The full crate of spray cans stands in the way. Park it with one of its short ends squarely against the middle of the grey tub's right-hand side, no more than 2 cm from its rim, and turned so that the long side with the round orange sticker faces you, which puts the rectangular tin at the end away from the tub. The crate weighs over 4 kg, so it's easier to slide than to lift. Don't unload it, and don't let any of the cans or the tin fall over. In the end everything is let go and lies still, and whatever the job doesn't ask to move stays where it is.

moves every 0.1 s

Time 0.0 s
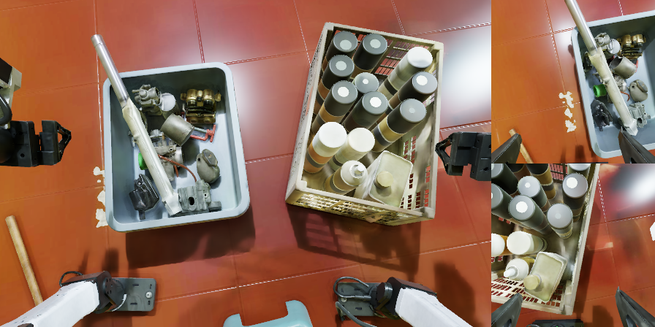C575 R588622288503589546600498496092 L411623296503588547600500494092

R495500508499501501492
R490501516497501503492
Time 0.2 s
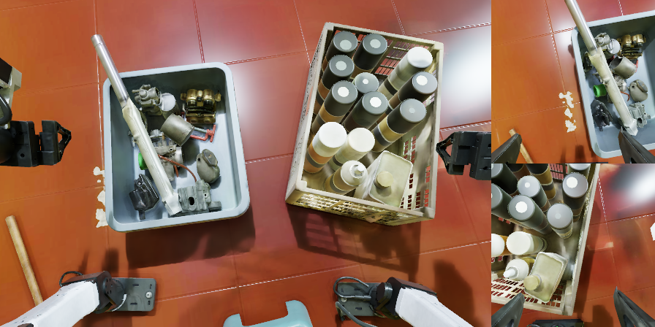C575 R588622288503589545600499496088 L411623296503588547600500494092

R482501526496503504488
R476500531496504505491
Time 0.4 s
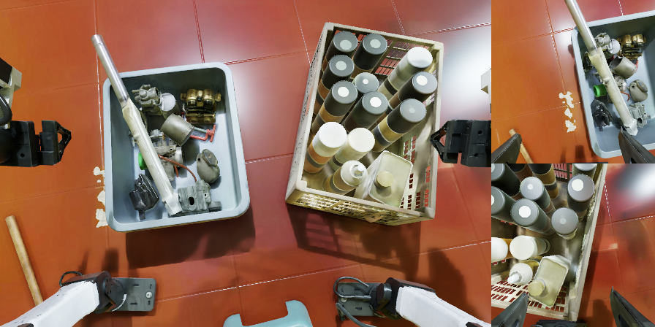C575 R585624294501591541600501497079 L411623296503588547600500494092

R478498527497505504500
R477499525497506504491
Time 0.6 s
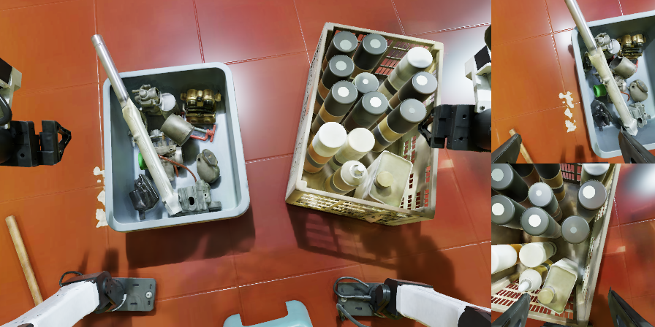C575 R581624299499592539600503496074 L411623296503588547600500494092

R473500526497506503491
R474501524498506503500
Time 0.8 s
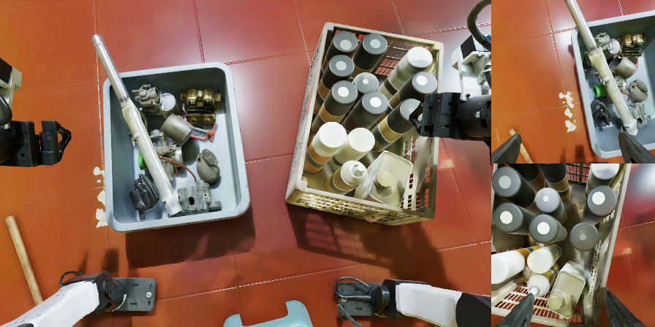C575 R576625303498593536600504495068 L411623296503588547600500494092

R473504523497506503492
R471504523497507502492
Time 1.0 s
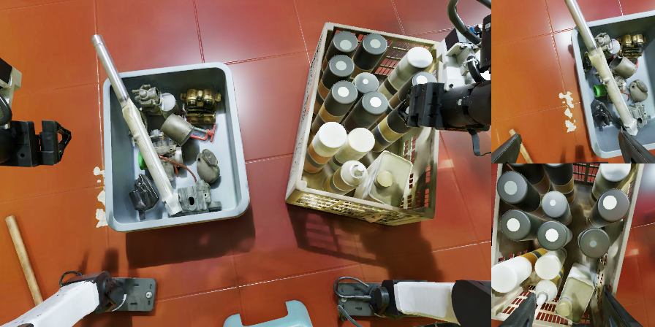C575 R572627307497594534600505493062 L411623296503588547600500494092

R472503521498506502500
R470506520498506502491
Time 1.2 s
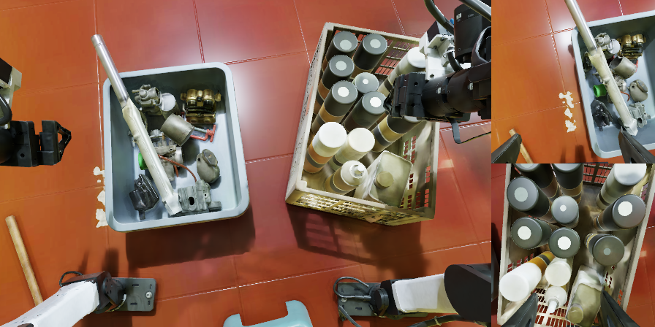C575 R568628310497595532600506492061 L411623296503588547600500494092

R468507518498506501491
R469506516498506501500
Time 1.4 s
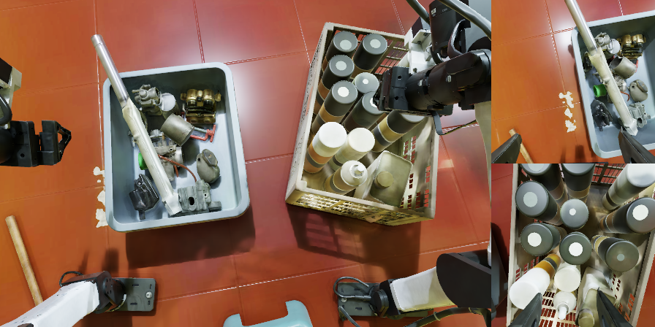C575 R561630313497595530599506490052 L411623296503588547600500494092

R468508515498506501491
R467509515498506500491
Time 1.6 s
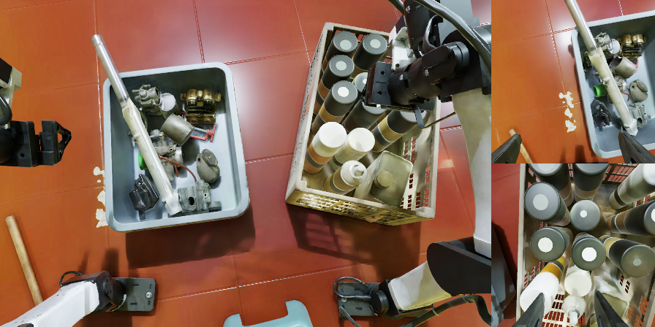C575 R556632316497596528599506488046 L411623296503588547600500494092

R469508513498506500500
R467510511498506500492
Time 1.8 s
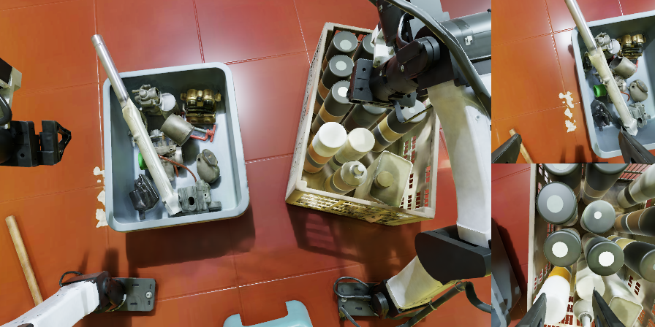C575 R552634317497596527599506488044 L411623296503588547600500494092

R467511511499506500492
R472508508499505500500
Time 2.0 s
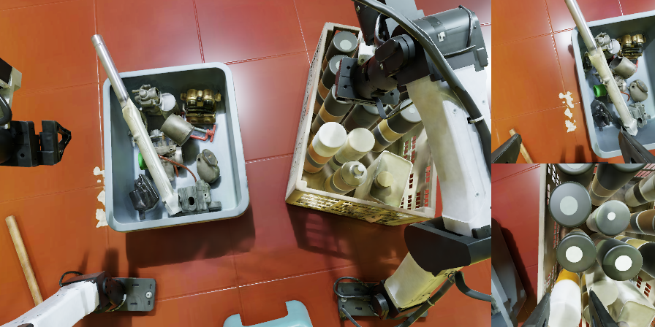C575 R545636319498597525599506486037 L411623296503588547600500494092

R475508506499505500491
R478507505500505499491
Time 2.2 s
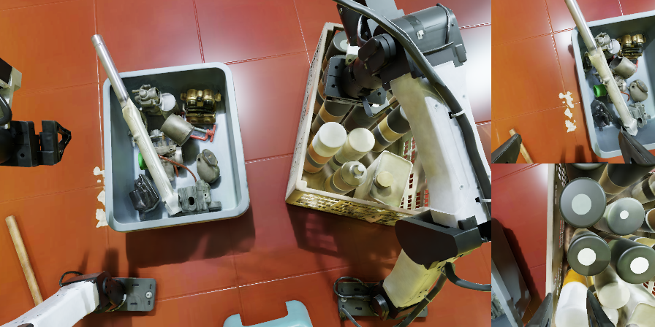C575 R542638320499597524599505484030 L411623296503588547600500494092

R479506505500504499500
R483504503500503499500
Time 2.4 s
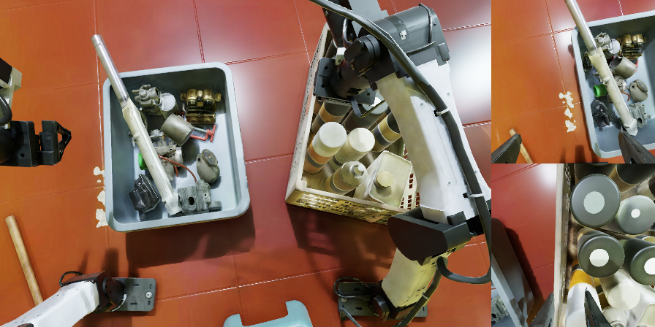C575 R538639321499597523598505483028 L411623296503588547600500494092

R487504503501503500500
R488503503
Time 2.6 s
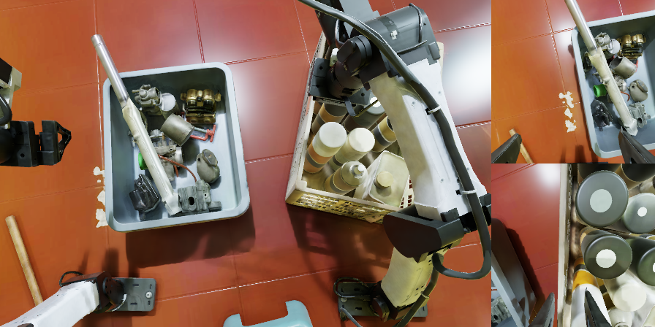C575 R537640321499597523598505482028 L411623296503588547600500494092

R488503502501502499500
R488504503
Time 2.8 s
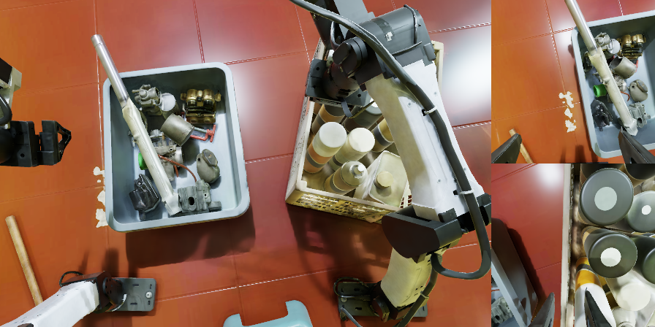C575 R535641321500597523598505481028 L411623296503588547600500494092

R488504504
R489503503
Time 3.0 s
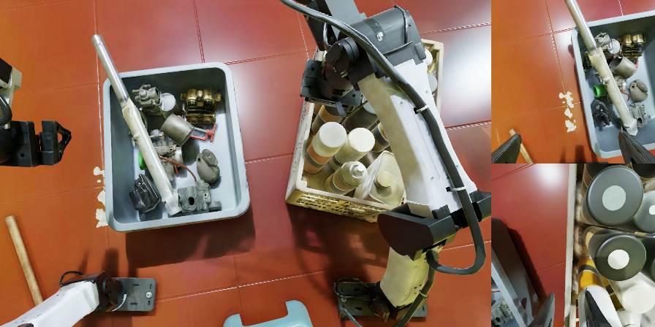C575 R534642321500597522598504481028 L411623296503588547600500494092

R489502502
R492501502
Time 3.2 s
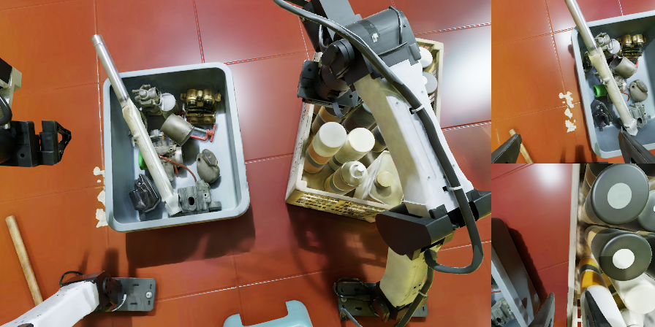C575 R533642321500597522598504481028 L411623296503588547600500494092

R494500503
R496500503
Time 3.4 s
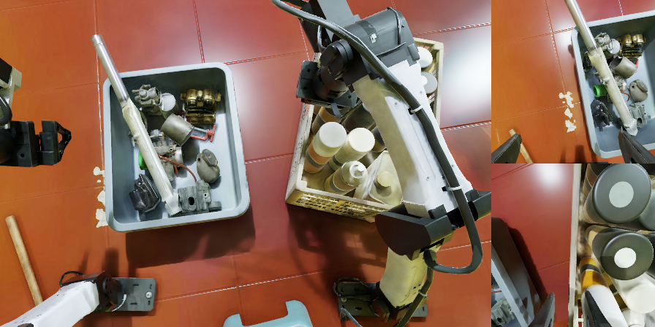C575 R532642321500597522598504481028 L411623296503588547600500494092

R496500503
R496500503
R496500503
R496499503
R496499503
R496500503
R496499503
R496499503
R496499503
R496499503
R496499503
R496499503
R496499503
R496499503
R496500503
R496499503
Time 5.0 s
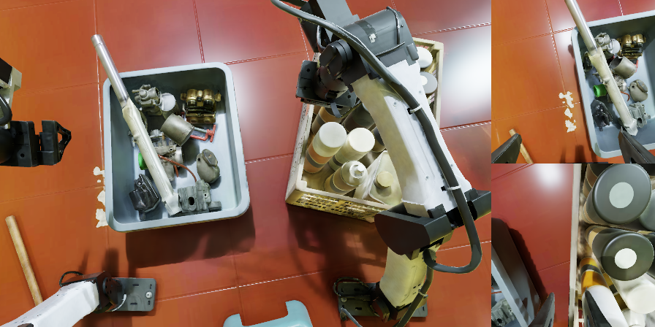C575 R532642321501597522598504480028 L411623296503588547600500494092

R496500503
R497500503
R497499502
R497499502
R497499502
R497499502
R498507500499501500500
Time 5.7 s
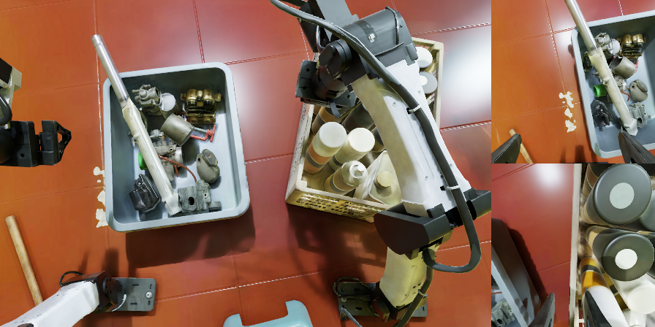C575 R532642321501597523598504480028 L411623296503588547600500494092

R498515499498501499500
R499525496496501498500
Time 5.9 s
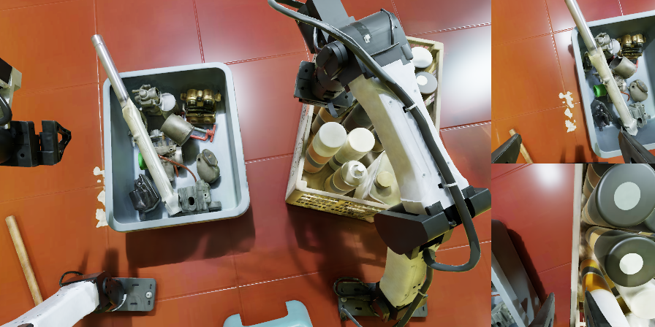C575 R532646322501598521598503480028 L411623296503588547600500494092

R501528492494501497500
R501524492496501498500
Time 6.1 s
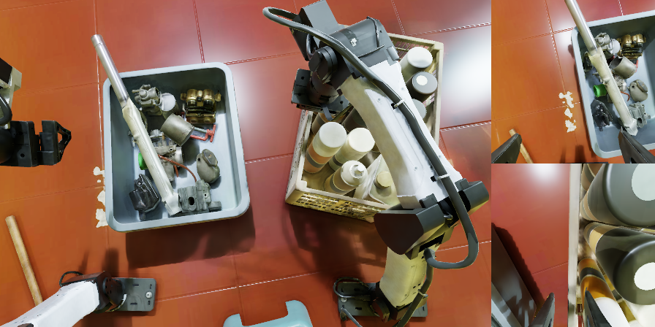C575 R532652321504599516598500479028 L411623296503588547600500494092

R500518494498501499500
R500512495499500499500
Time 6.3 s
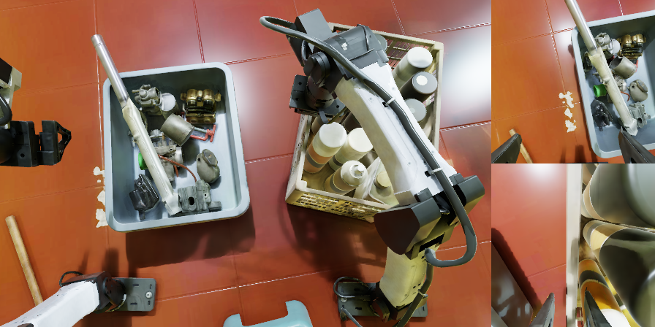C575 R532657321505599513598498479028 L411623296503588547600500494092

R499502495
R499500496501500500488
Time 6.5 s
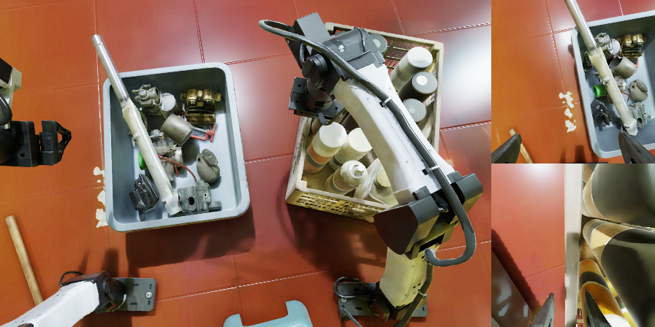C575 R532659321505599513598497479025 L411623296503588547600500494092

R499501496501500500488
R499501497501500501494
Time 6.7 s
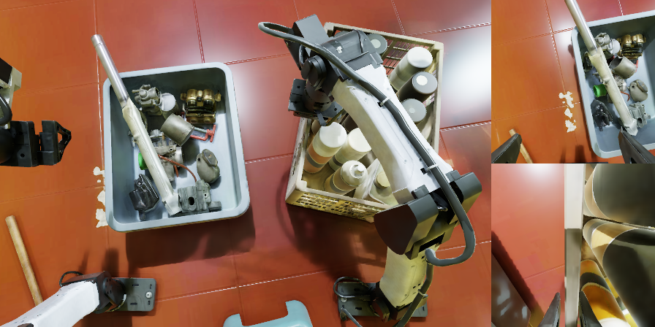C575 R532660321505599512598497479017 L411623296503588547600500494092

R499502497
R499501496
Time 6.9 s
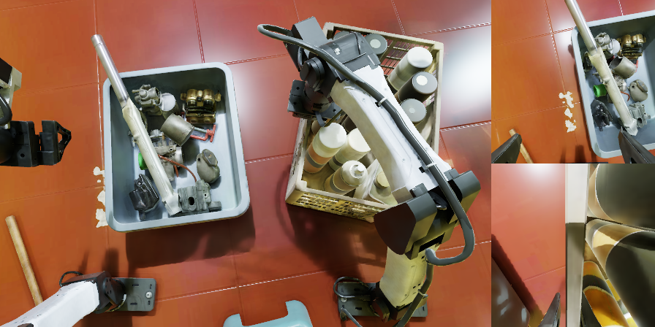C575 R532662321506599512598497479016 L411623296503588547600500494092

R500501496
R499500496
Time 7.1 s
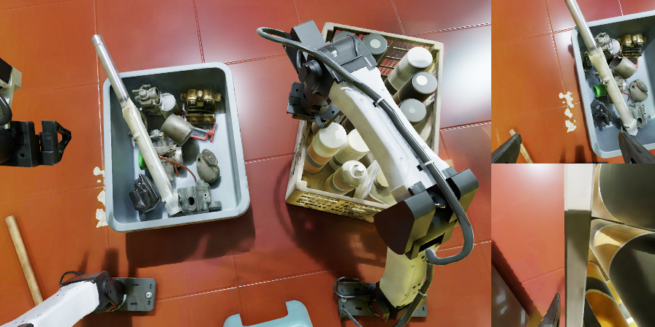C575 R532664321506599511598497479016 L411623296503588547600500494092

R499496496502500501484
R500491496502500501484
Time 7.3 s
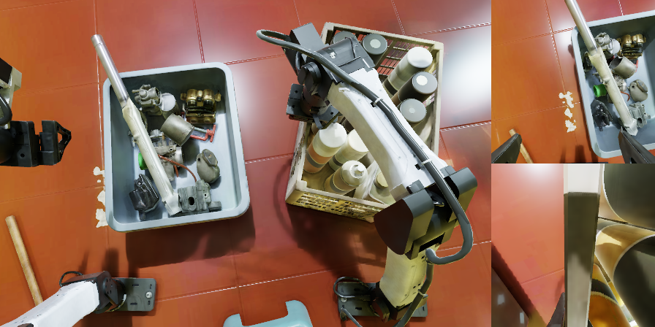C575 R532665321506599511598497478006 L411623296503588547600500494092

R500489497503500501495
R500489497503499501495
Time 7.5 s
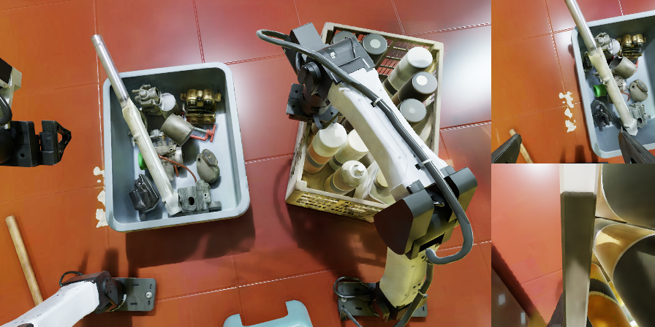C575 R532665321506599511597497478006 L411623296503588547600500494092

R500489496503499501495
R500489496
R500489497
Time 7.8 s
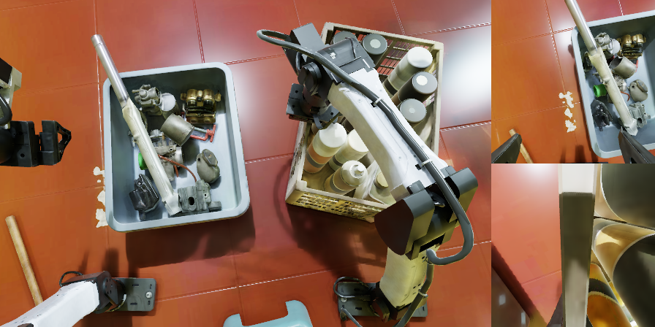C575 R532665321506599511597497478006 L411623296503588547600500494092

R500489497
R500489496
R500489497
R500489496
R500489497
R500489497
R500489497
R500489497
R500489497
R500489497
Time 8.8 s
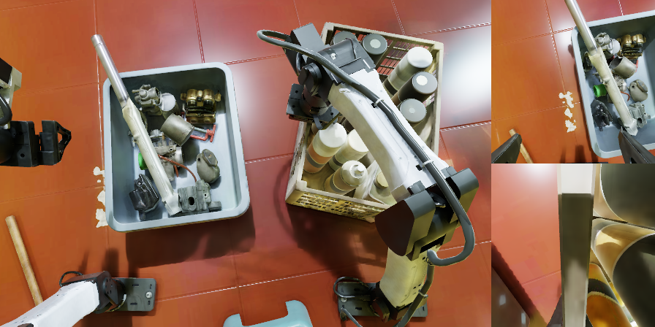C575 R532665321505599511597497477006 L411623296503588547600500494092

R500489497
R500490497
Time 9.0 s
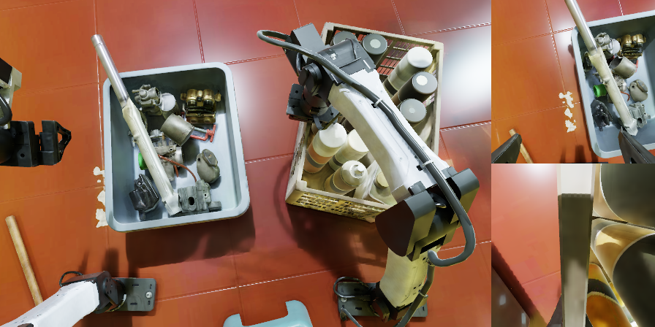C575 R532665321505599512597497477006 L411623296503588547600500494092

R500490497
R497484498504494501495
